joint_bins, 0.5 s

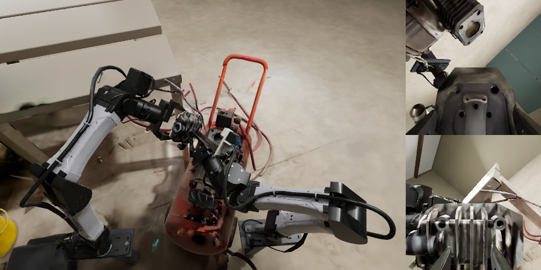R joints 65 64 32 46 41 41, 243 -47 779, 90 39 18, 38 -53 -75, 40. L joints -31 102 112 -67 47 -85, 287 -5 776, -4 -82 -57, 66 -46 60, 80. Camera -150 -43 1363, 56 -4 -83, -6 -100 0

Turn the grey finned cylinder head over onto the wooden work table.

128 128 128 128 128 128 0 123 128 130 128 127 128 222
